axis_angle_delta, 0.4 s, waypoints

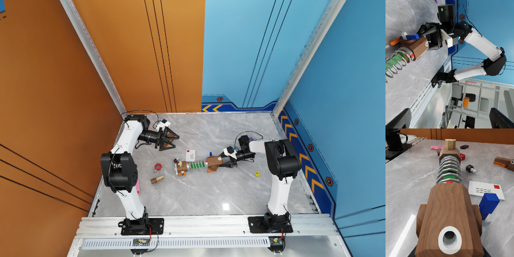R 314 -96 53, -14 95 -29, 99 15 1, 52. L 323 145 248, -8 -95 -31, -4 -30 95, 85. Camera -113 53 892, 63 0 -78, -1 -100 -2

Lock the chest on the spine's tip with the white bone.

right position: -0.2 -0.2 -0.7; rotation: -1.00 0.00 0.00 1.5; gripper: 1.2
left position: -0.4 0.0 0.1; rotation: -0.01 1.00 0.00 2.0; gripper: 8.5
